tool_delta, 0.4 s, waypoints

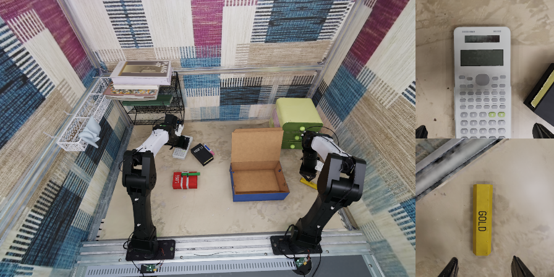R 483 811 407, 29 93 -21, -54 -2 -84, 51. L -187 804 611, 11 91 40, 97 0 -26, 93. Camera 883, -2 78 63, 100 3 0

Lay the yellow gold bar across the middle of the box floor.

R503500501500502500501 L495499506500498500500
